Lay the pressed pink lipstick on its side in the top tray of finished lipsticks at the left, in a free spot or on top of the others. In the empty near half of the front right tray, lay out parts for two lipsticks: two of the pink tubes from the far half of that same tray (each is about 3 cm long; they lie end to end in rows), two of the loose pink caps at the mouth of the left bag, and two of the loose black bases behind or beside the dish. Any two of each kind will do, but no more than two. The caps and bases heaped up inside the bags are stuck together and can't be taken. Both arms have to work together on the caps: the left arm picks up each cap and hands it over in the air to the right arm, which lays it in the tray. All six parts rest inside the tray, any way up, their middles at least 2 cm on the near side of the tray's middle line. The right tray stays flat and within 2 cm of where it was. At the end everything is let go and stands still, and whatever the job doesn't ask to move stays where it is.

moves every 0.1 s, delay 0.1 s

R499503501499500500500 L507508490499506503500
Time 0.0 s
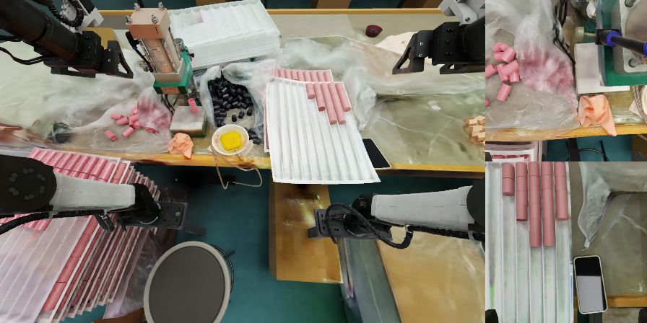C562 R597565340504585553600499493094 L420567347506588547600498491094

R497507503498500500500 L514517480499511507500
R496511504497500500492 L519522471499516510494
R495514506496500501492 L521518468502519511494
R497513506496501500495 L515511475504516510500
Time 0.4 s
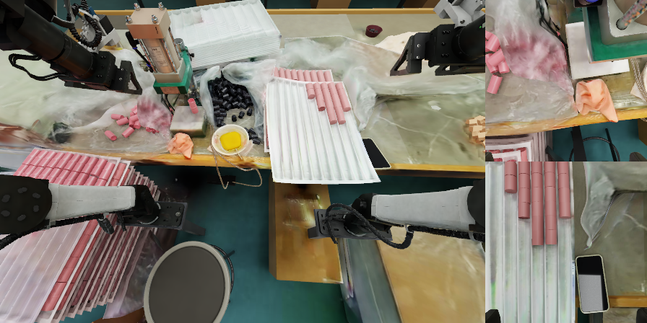C562 R595568340503586551600499495087 L426575339507591541597503478089

R497513508496501500493 L514514476503516511500
R496514508496501500494 L515518477502516511500
R497514508497502500500 L513517479502515510500
R497515508496502500493 L513516477502515511494
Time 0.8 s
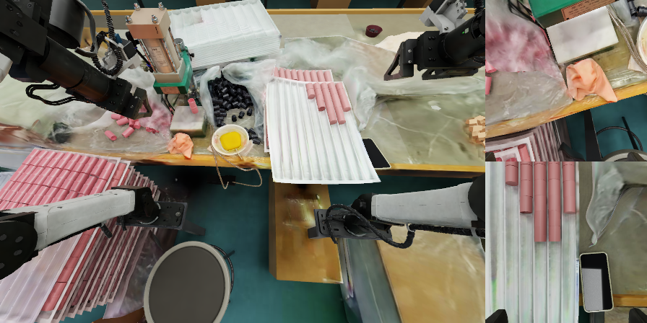C562 R593572341502588547600500496081 L433582330507592540591511461089

R496516509496502500493 L513517476503515511494
R497514509496502500500 L512516479502513510500
R496517509495502500493 L512518480502513511500
R496519509495502500493 L513520482502514512500
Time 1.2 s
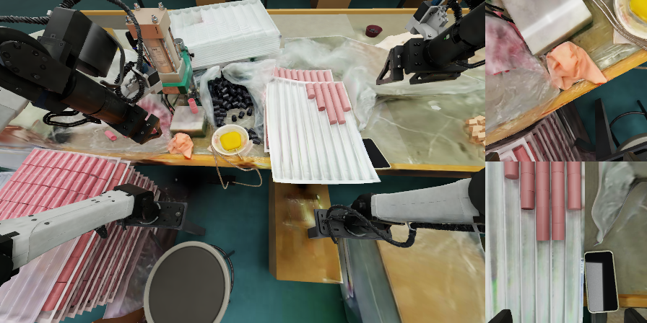C562 R592575343501590543600500496074 L439587323505592539581519445083

R494522510494502500489 L516524484501517513493
R493523510493502500492 L515523489501516513493
R494522511493502500489 L514518499501515513494
R494522510492502499492 L514517505501515514500
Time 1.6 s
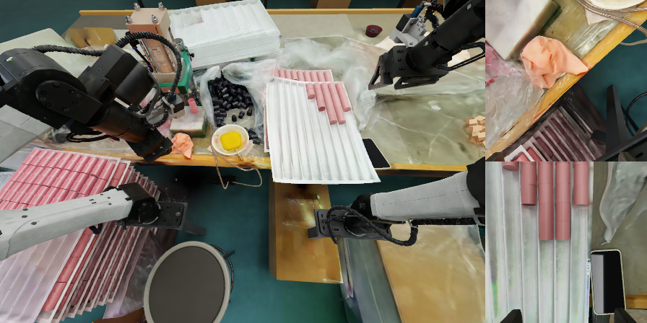C562 R589582346500593537600501497059 L447596315502593536561528426076

R494522509492502499488 L512515510499515516500
R494522509492502499491 L511515512498517519500
R494521508492502500488 L509513515497518519500
R495521508491502500492 L509510518497519519500
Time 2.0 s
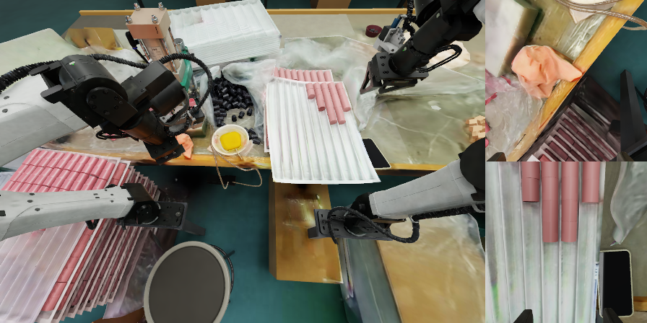C562 R587588348500595530600501498045 L451602317493594532547532418075

R495519507491502500488 L509506522497520518500
R494517507491502500491 L511502525497521518500
R494514507493502499493 L512500529497522518495
R493512508495502499500 L511500531497522519495
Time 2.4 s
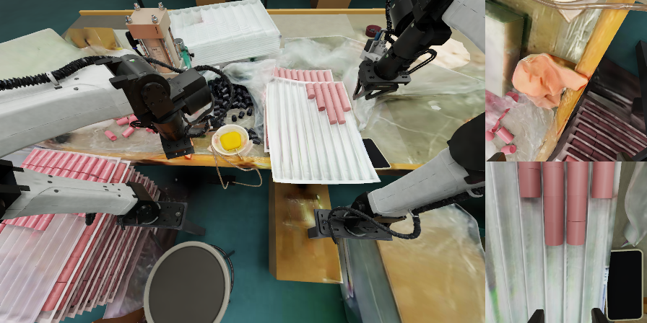C562 R585596351499598520600501497032 L455608323480594528525532409074

R493511509496502499500 L509500534496522519500
R493512511496502499500 L508500536496522520500
R493512514496501499500 L507499537495522520500
R493510516495501499500 L505500537495521521500
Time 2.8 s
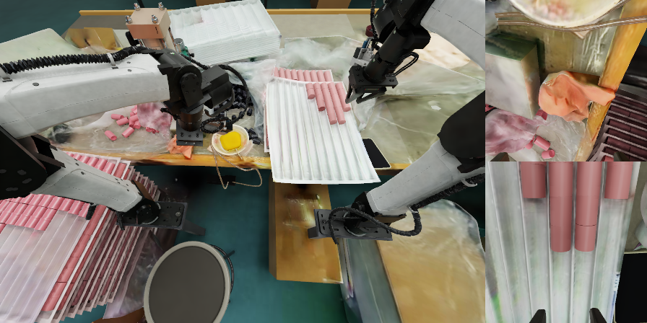C562 R582601352499599514600502497030 L460611332471591528500530405071

R494507515495501499500 L505500537494521521495
R496505512494502499500 L504500537494522522495
R497508506493502499500 L504500537494522522500
R498511501492501499500 L503500536493521523500
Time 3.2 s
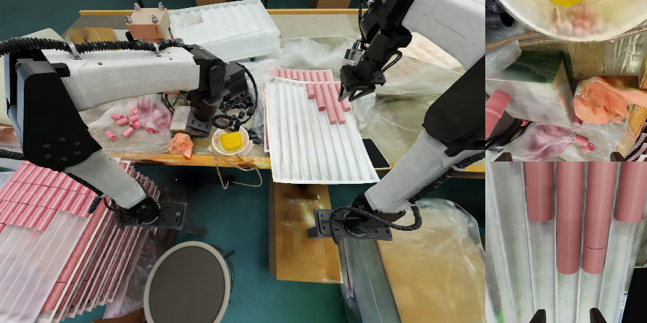C562 R581605359499599511600502498030 L464614342461587530477522405066

R498514496492501499500 L502500535493521523500
R499514494492501499500 L501500533493521524500
R499513494494501499500 L498500530492521524500
R499514493495501499500 L497499527493519523500
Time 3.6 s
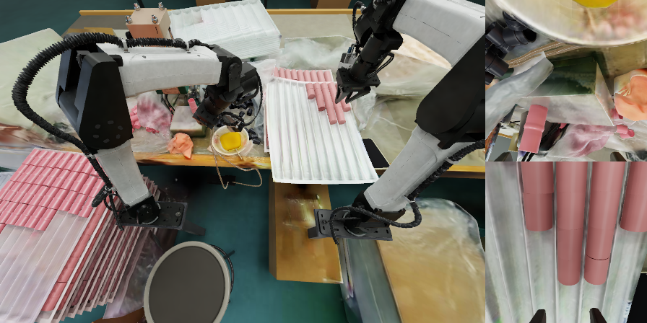C562 R580609360498600508600502498030 L467617353452581534456512411066

R499513493495501499500 L495498520494515519500
R499512494495501499500 L490498516495511514500
R499509495496501499500 L488498513496507511500
R499510495496501499500 L487499513497505509500
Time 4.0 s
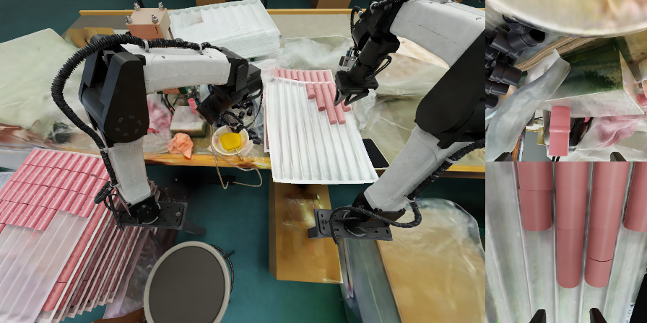C562 R580611359498600507600502498030 L466618358447576538443501418066

R499510494496501499500 L487501511498504508500
R499510494496501499500 L489502509498504508500
R499509494496501499500 L489504508497504508500
R499508494496501499500 L487505506497504508500
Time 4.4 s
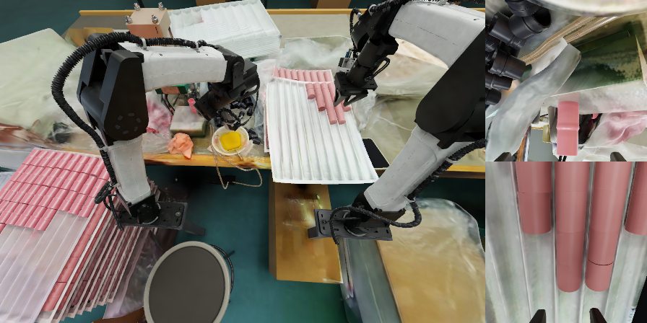C562 R580612359498600507600502498030 L465618362447575540441501419066

R499508494496501499500 L487506504496503508500
R499507494496501499500 L488505501496502508500
R499507494496501499500 L490503500496502507500
R499506494496501499500 L491503498496501507500
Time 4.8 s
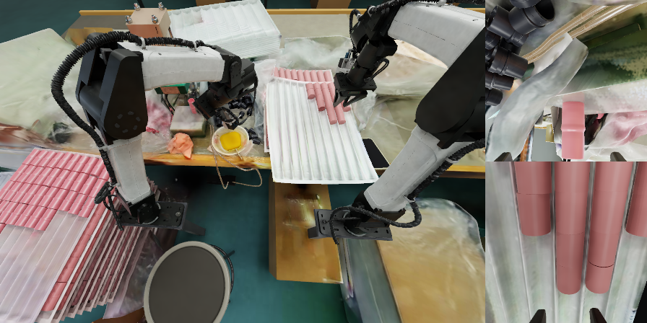C562 R580612359498600507600502498030 L464618363447575540440501420066

R499506494496501499500 L491503498497501507500
R499506493496501499500 L491503498497501507500
R499506493496501499500 L491503498497501507500
R499506493496501499500 L490503497496501507500
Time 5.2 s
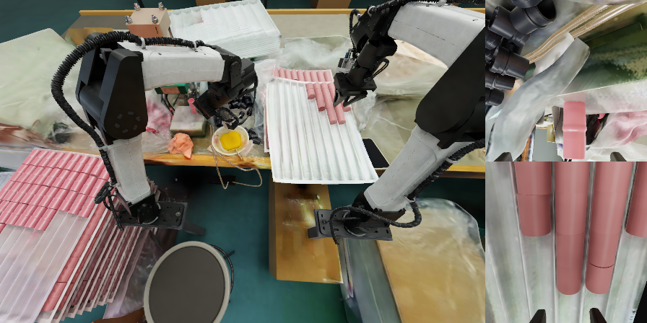C562 R580612360498600507600502498030 L464618364447575541440501420066

R499506494496501499500 L490503497496501507500
R499505494496501499500 L490503497496501508500
R500505494496501499500 L490503497496501507500
R500505494496501499500 L490503497496501507500
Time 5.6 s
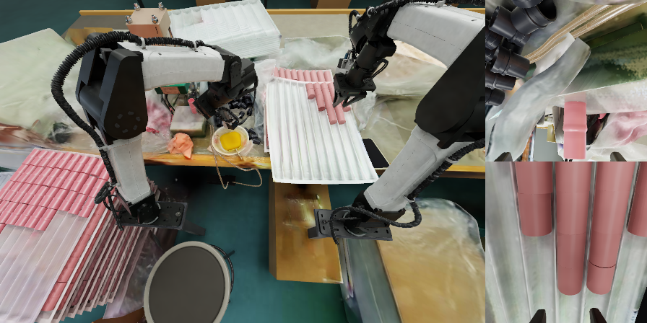C562 R580613359499600507600502497030 L464618364447575541439501421066

R500505494496501499500 L490503497496501507500
R500505494496501499500 L490503497496500507500
R500505494496501499500 L490503497497500507500
R500505494496501499500 L491503497497500507500
R501505494496500499500 L491502496497500506500
R501504495497500499500 L492503496497500506500
R501502495 L492503496496500506500
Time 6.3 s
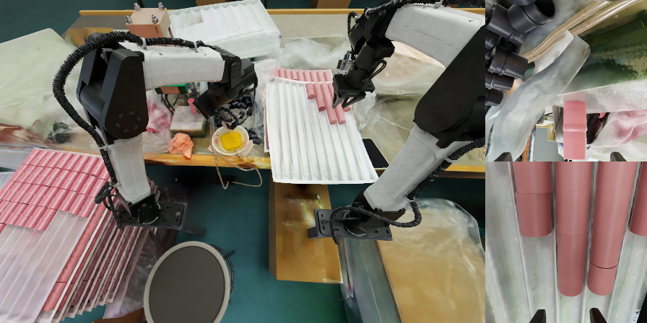C562 R580614359499600505600501497030 L463619364447574541439500420066

R501500496 L492503496496500506500
R501500496 L492503496496500506500
R500500496 L492502496497500506500
R500500496 L492501496497500506500
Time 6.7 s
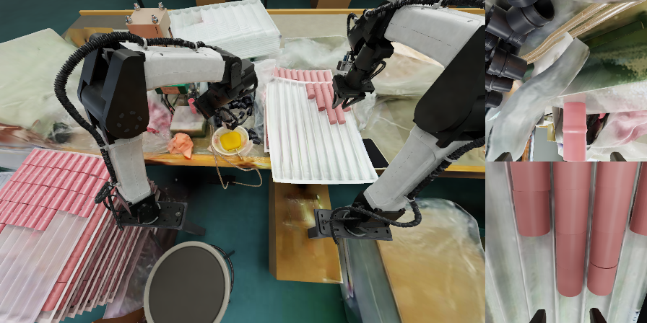C562 R580614359499600505600501497030 L463619364446574541439500420066

R500499497 L492501496497500505500
R501499497 L493500495497500505500
R501499497 L493501495497500505500
R501506496 L484504499497500504500
R502512494498501500500 L476507503497499504500
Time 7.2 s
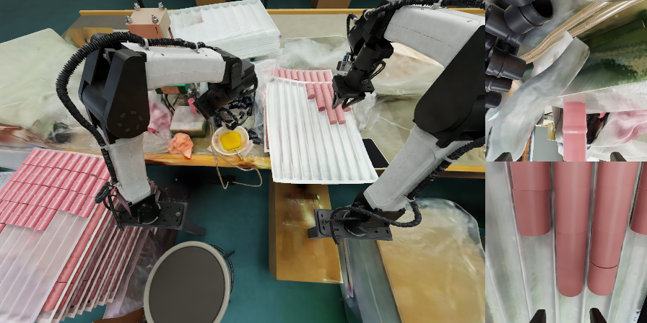C562 R580614358499600504600501497030 L463619364445573540439499421066

R502517495 L471509507497498504500
R502516500501502500500 L475505511
R502510504503502500500 L486500510
R502508506504502500500 L490501509
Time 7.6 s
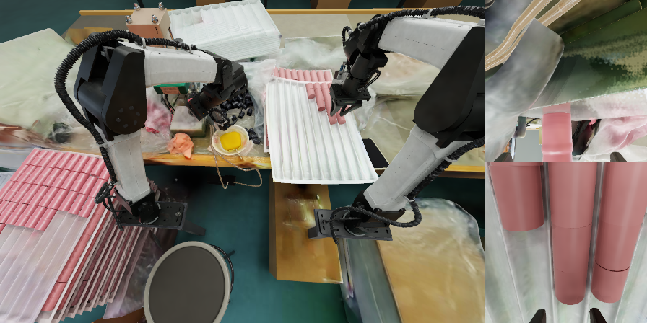C562 R580621355499600500600501496030 L454623366442573536443494418066

R502506507504501500500 L491500508
R502506506503501500500 L490500508
R502503506503501500500 L492498506
R502504505 L494497506
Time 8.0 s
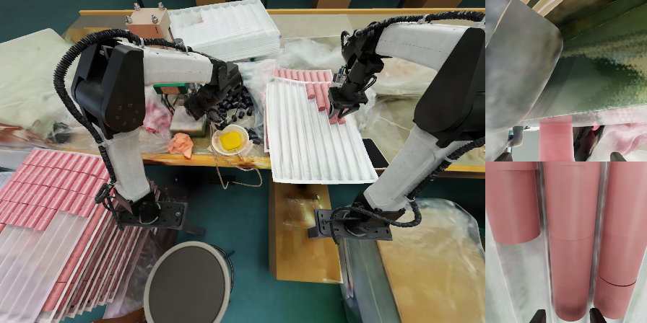C562 R580623356499600501600501495030 L452625368442573536442494419066

R502505504 L494498505
R502506504 L492499505
R502506504 L491499506
R502506504 L492498506
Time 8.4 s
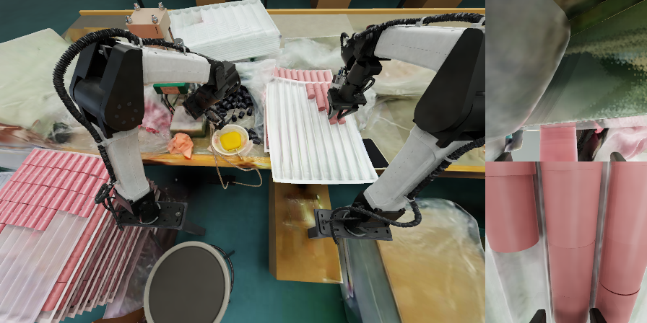C562 R580624356499600502600501495030 L450626370442573536442494419066

R502505504 L495497504
R502503504 L497496502
R502501504 L498496500
R502500503 L498496500
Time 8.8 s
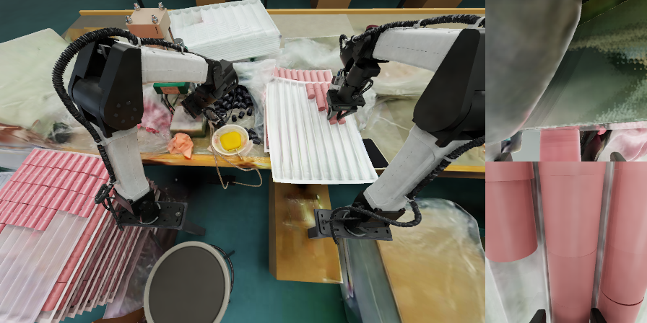C562 R580625356499600502600501495030 L449626371443573537441495419066

R502500502 L498496499
R502500502 L498496499
R502500503 L498496499
R502500502 L498496499
R502500502 L498496500
R502500502 L498496500
R502500502 L499495500
R502500502 L499495500
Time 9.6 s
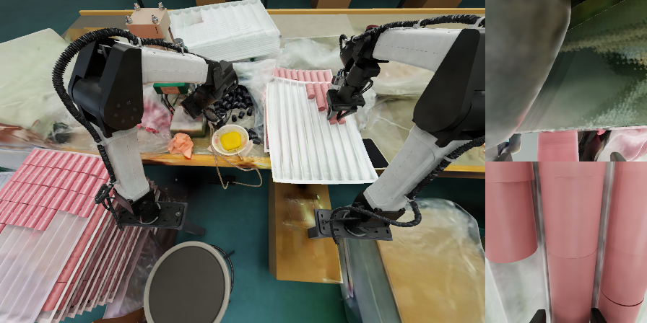C562 R580625357499600502600501495030 L449627371442573537441494419066

R501500502 L499495500
L499495500
L499495500
L500495500
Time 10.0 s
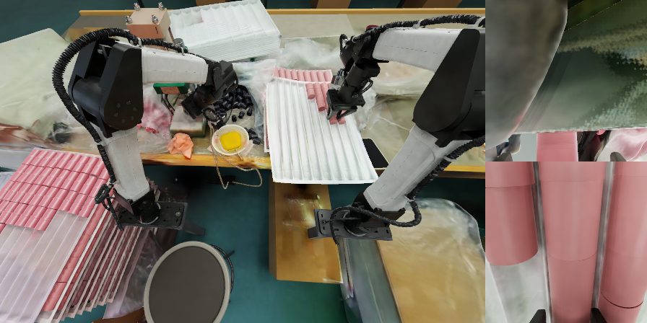C562 R580625357499600503600501495030 L448627371442573537441493420066

L500495501
L500495501
L500495501
L500495501
L500495501
L500495500
L500496500
L500496500
L500496500
R500500500500500500494 L500496500501500499494
R500500500500500500494 L500496500501500499494
R500500500500499500489 L500496500501500499489
R499500500500500501489 L500497500501500500489
R499500500500500501489 L500498500501500500489
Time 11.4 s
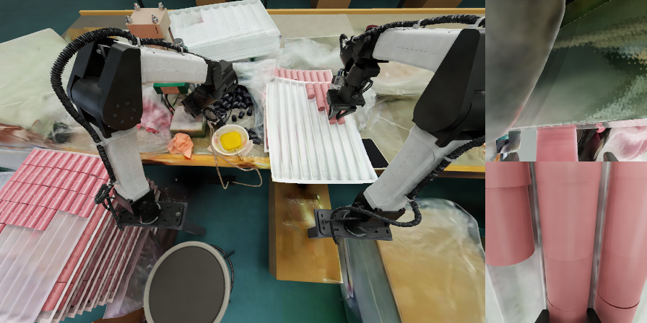C562 R580625357500600503600500495024 L448626371442572537441494420054

R499500500500499501494 L500498500500500500489
R499500500500499501494 L500499500500500500489
R499500500500499501494 L500499500500500500489
R499500500500499501504 L500499500500500500489
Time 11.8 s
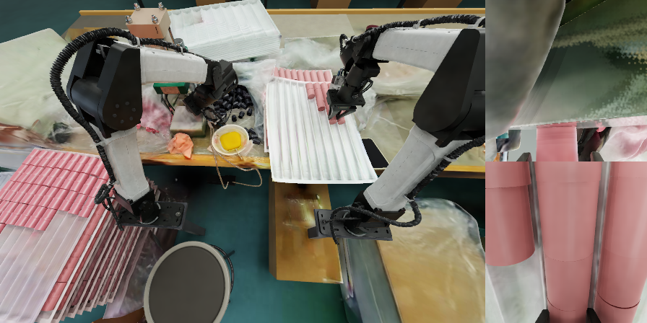C562 R580625357500600503600500495024 L448626371442572537441494420038

L500499500500500500489
L500499500500500500489
L500499500500500500489
L500499500500500500489
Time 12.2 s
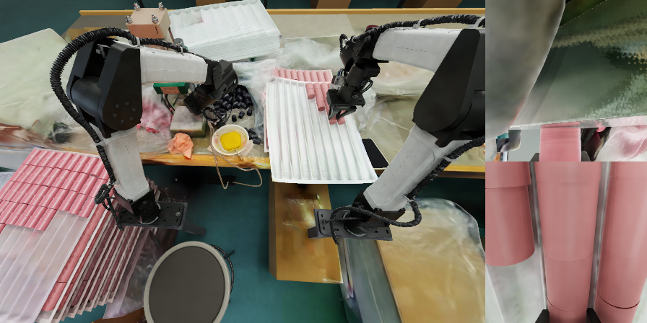C562 R580625357500600503600500495024 L448626371442572537441494420024

L500499500500500500494
L500499500500500499494
R500487499 L511491492500500499494
R500474498 L522483485500500500504
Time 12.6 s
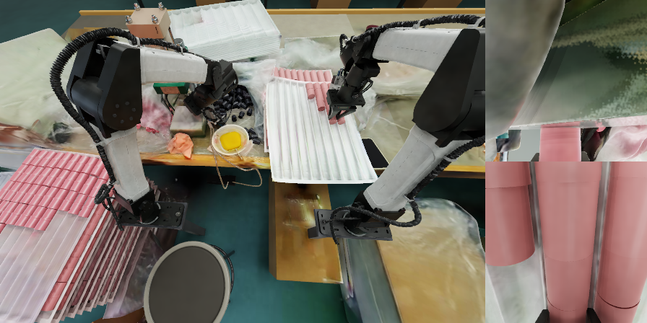C562 R580625357500600503600500495024 L448626371442572537441494420023

R499466487 L527479474501498498500
R499460477 L531477466502497497500
R498462470 L522482464501495497500
R497468461 L502491462502491494500
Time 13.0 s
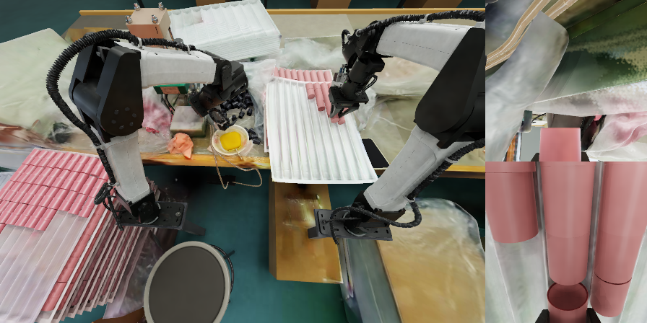C562 R580619355500600503600500495024 L457620363443572540440496420023

R496480452 L488500460503487490500
R496490448 L480507457502486488500
R496493450 L480512458503486486500
R495492454 L482516461504486485500
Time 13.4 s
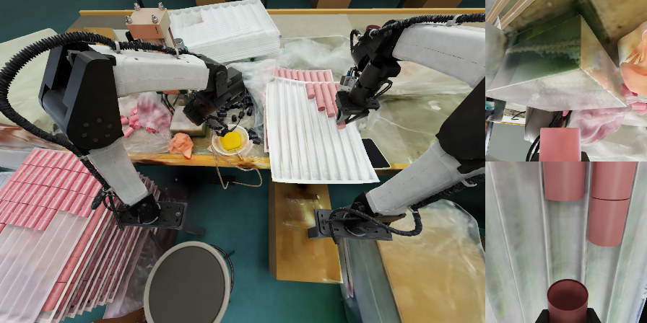C562 R580617343500600502600500495024 L453619353444574537447503415023

R494492456 L483517464505486484500
R494496465 L481514468506486483500
R495501471 L479512470506486483500
R496506476 L475510472506486483500
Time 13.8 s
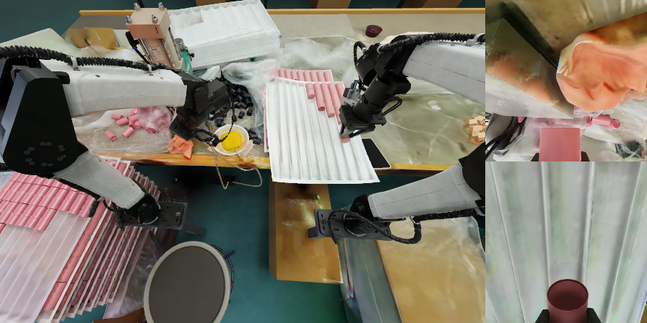C562 R580617328500600501600500496024 L443621340450579535459514410023

R496503486503501500500 L486509481504489486500
R496507494504501500500 L488507485504488485500
R496512499505501500500 L487507486505486482500
R497510499505501500500 L480506483506483480500
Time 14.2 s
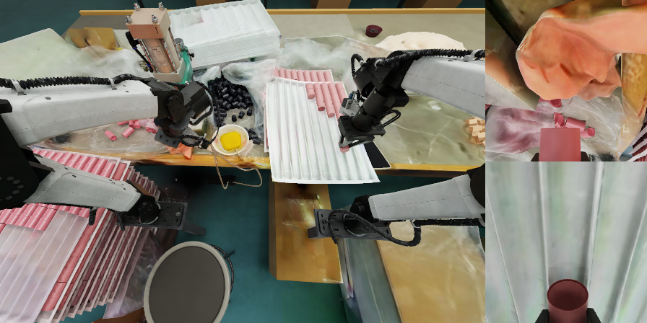C562 R579622324500600499600500497024 L436621335455583535472524407023

R497502501505502500500 L478504483507482478500
R498494505506502500514 L480502486507483477500
R498492504506502500507 L480503486506484477500
R498491502505501500500 L480502488506485477500
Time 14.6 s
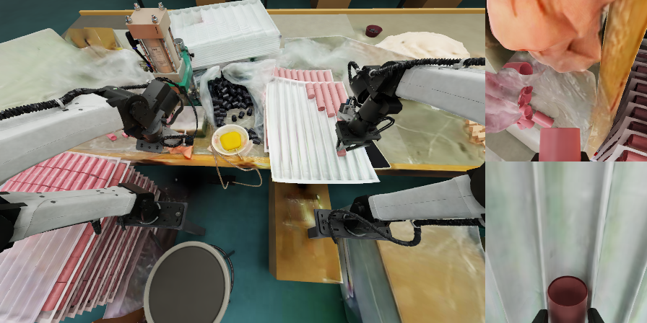C562 R579625323500600499600500497030 L425619330462586534495535406023

R498491501505501500500 L480501490506487477500
R498478502504501500500 L480500492506489477500
R498465502504502500500 L480498494507491477500
R503464517507501500500 L484498496508493478500
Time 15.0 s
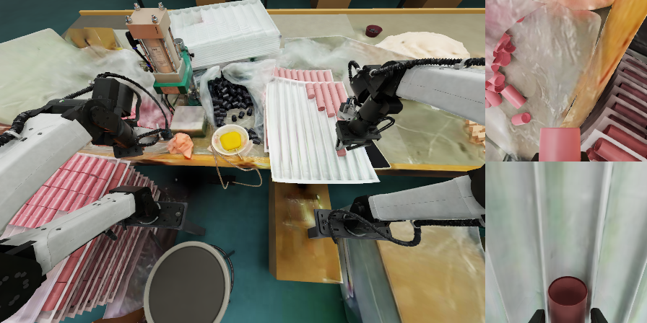C562 R579624324500600500600500497031 L413616324470589534523541412023

R507468529509501500500 L487497499508496479500
R509479527508501500500 L495498503508500482500
R511486530505500500500 L495496506508500482500
R511488536504499500500 L493493507510499482500
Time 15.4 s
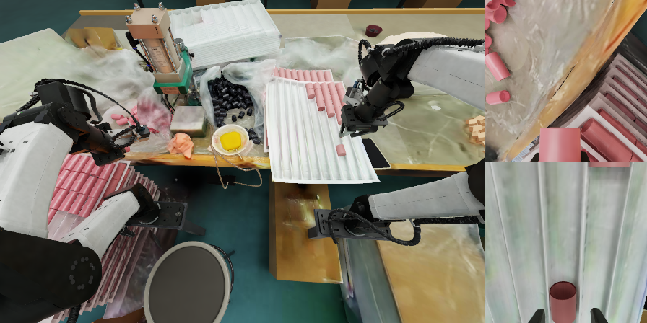C562 R581616332500600507600500496031 L403615320478591534543541419023

R511486541505499500500 L491490508511498483500
R511479542503499500500 L488487508512498483500
R510474540500499500500 L488487509512498483500
R509472536498498500500 L488487508511498483500
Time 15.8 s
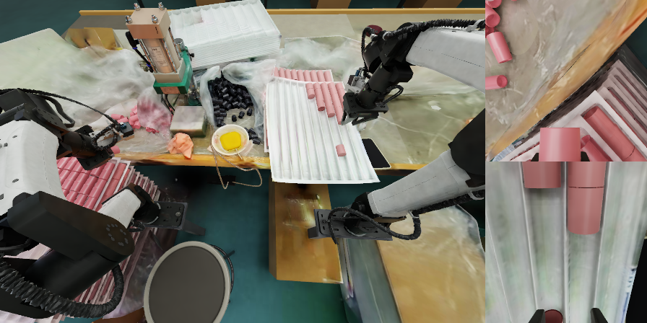C562 R585614345500600509600500495031 L396613318484591539556540428023

R508480529495498500500 L484486508513496482500
R508488523492499501500 L480484506514494480500
R506504511493499501500 L474483504515492479500
R503515501494499500500 L474482505516491478500
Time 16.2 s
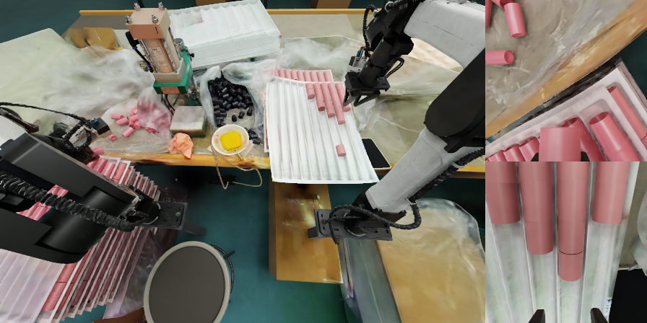C562 R587610358500600507600500496031 L386610315491590543571536439023

R500512492496499500500 L474483505517491478500
R499506494 L474482505518490479500
L473482505518488478500
L473482505518487478500
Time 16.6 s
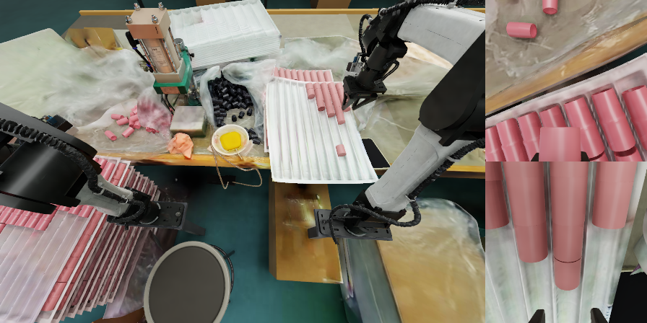C562 R588614357500600503600500496031 L373607312499587550585527454023

L474483505518486477500
L475484504518486477500
L487487508516489481500
L489489509515489481500
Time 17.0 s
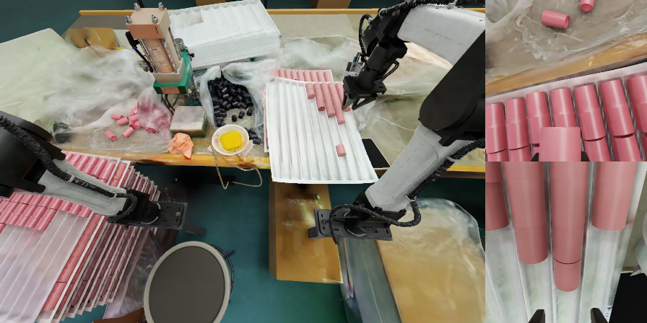C562 R588614357500600503600500497031 L361603308504582558593518469023

L490491509515489481500
L486491508514489481500
L491499508513491484500
L498502511511493487500
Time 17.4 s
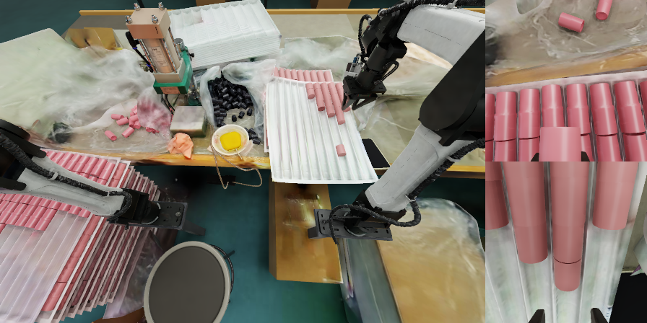C562 R588614357500600503600500497031 L355602307507577563597509479023

L501504512511495488500
L501507511510495489500
L501510511510495489500
L501511510510495490500
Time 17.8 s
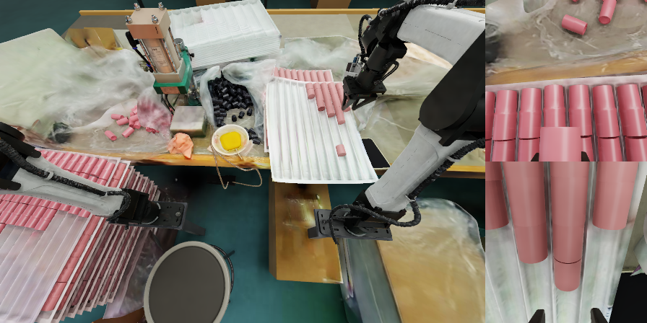C562 R588614357500600502600500497031 L356603307508576564598506481023

L499511510510495491500
L497509510510496492500
L497507511509496492500
L498504511509496493500
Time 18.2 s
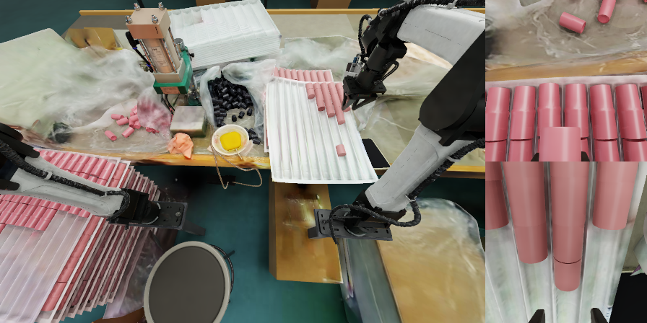C562 R588614357500600502600500497031 L356605307508576565598504482023

L499503511509497493500
L499503511509497493500
L499502511509497493500
L499502511509497493500
L499502511509497493500
L499502511509497493500
L499502511509497493500
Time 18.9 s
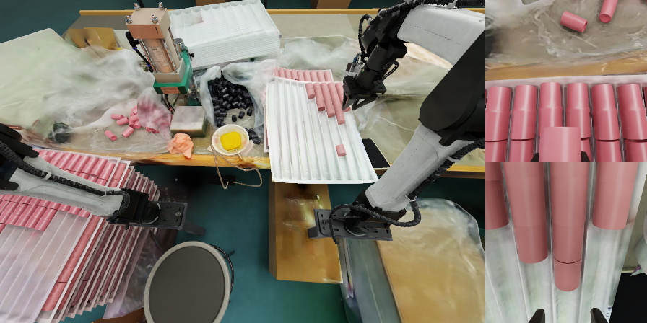C562 R588614357500600503600500497031 L355606307508575565598504483023

L500501510508497494500
L500499508507498496500
L500497506505499498500
L500498504504499499500
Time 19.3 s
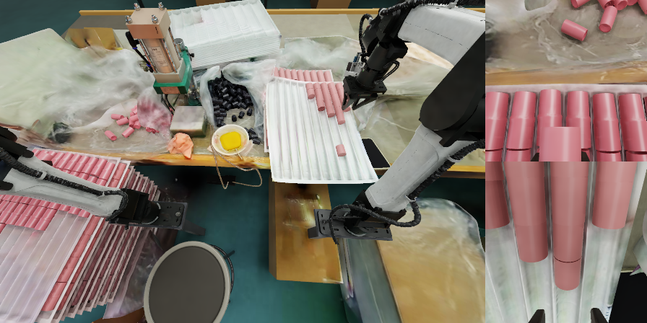C562 R588614357500600503600500497031 L355607309511572569599500485023

L500498504503499499500
L500498503503500499500
L501498503
L501499503
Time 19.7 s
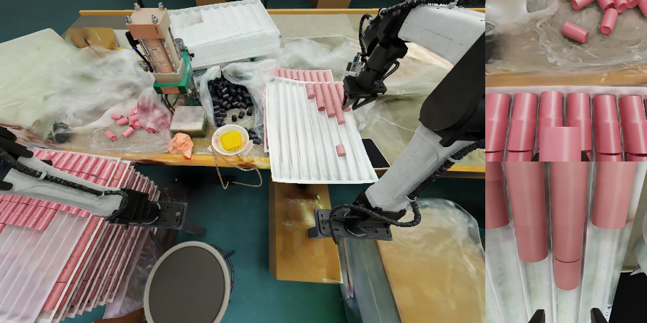C562 R588614357500600503600500497031 L355607309510571569599500485023

L501498503
L501498503
L501498503
L501498503
L501498503
L501499503
L501499502
hold
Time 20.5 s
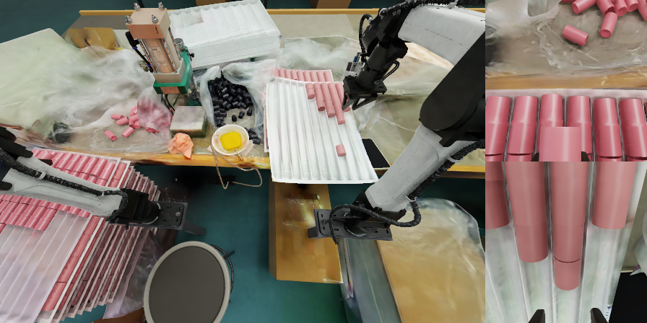C562 R588614357500600503600500497031 L355606310511570571599500485023

hold
hold
R500510500500501500500 L502507500
R500517499500502500500 L502513500
R500517500 L502514500
